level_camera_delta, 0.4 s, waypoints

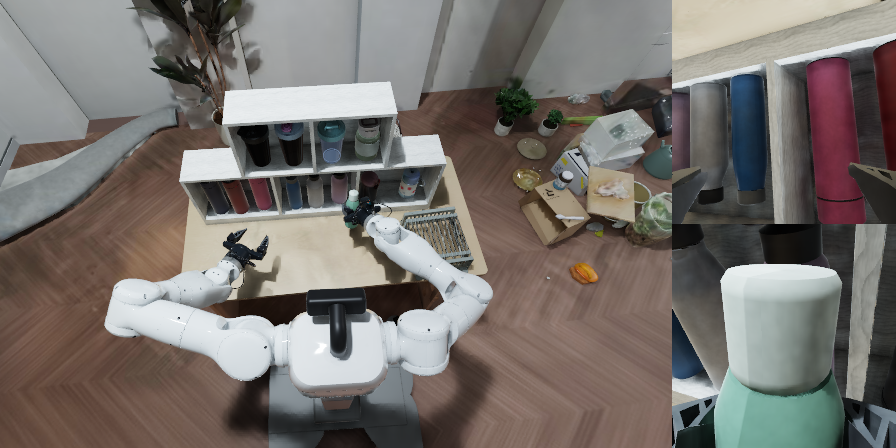R 56 1196 764, -46 44 77, 89 16 43, 50. L -292 1189 637, 31 33 89, -94 -5 35, 78. Camera 1361, 0 87 50, 100 0 0

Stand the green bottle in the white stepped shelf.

R610511528520531494459 L493500500501499500500
